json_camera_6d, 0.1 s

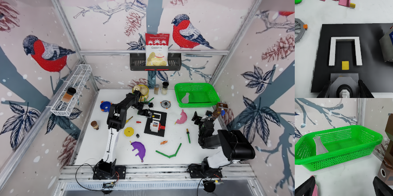R 420 128 916, 26 -63 73, 96 27 -11, 93. L 14 131 1014, 71 56 43, -21 75 -63, 40. Camera 901, 1 -65 -76
{"right": {"position": [0.420, 0.128, 0.916], "rotation": [0.124, -0.726, -0.676, 0.957, 0.268, -0.113], "gripper": 0.093}, "left": {"position": [0.014, 0.131, 1.014], "rotation": [0.672, -0.356, -0.650, -0.208, 0.751, -0.627], "gripper": 0.040}}

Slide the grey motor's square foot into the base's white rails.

{"right": {"position": [0.420, 0.128, 0.916], "rotation": [0.124, -0.726, -0.676, 0.957, 0.268, -0.113], "gripper": 0.093}, "left": {"position": [0.020, 0.133, 1.013], "rotation": [0.675, -0.345, -0.651, -0.211, 0.756, -0.619], "gripper": 0.000}}
